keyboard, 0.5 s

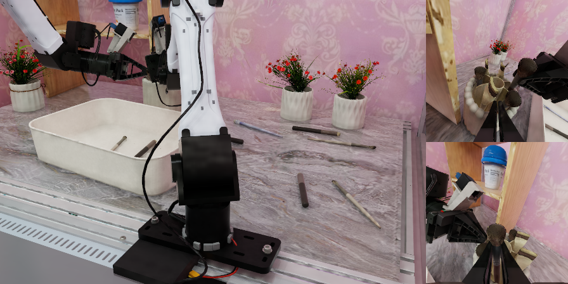R -136 209 1042, -37 6 93, 91 -16 38, 14. L -182 246 1074, 99 16 2, 6 -30 -95, 4. Camera 378, 0 39 92, 100 0 0

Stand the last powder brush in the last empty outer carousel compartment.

R> d1 f8 s4 k3 e1 l1 x2
